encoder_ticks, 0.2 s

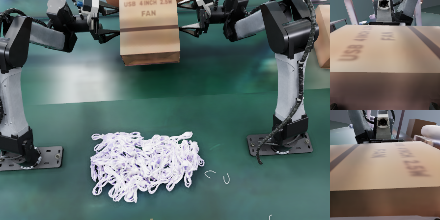R joints 16 127 70 60 -74 -9, 417 -110 167, 0 100 1, 98 0 20, 88. L joints -17 128 71 63 73 7, 419 104 160, 0 -100 2, -98 0 -20, 85. Camera -235 -30 809, 43 -1 -90, -6 -100 -2
2233,3488,2841,2728,1207,1947,88,1856,3509,2850,2762,2881,2131,85

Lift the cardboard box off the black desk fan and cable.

2262,3418,2799,2710,1224,2105,87,1831,3432,2804,2746,2873,1967,86
